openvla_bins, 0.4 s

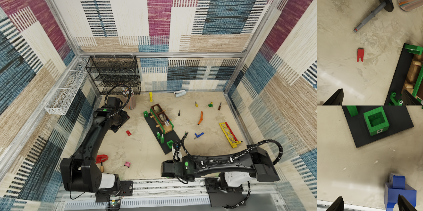R 94 322 747, -10 19 98, 99 -10 12, 69. L -224 105 816, 3 27 96, 68 -71 18, 75. Camera 889, 0 -63 -78

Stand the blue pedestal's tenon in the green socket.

150 152 117 155 130 139 189 128 128 128 128 128 128 203
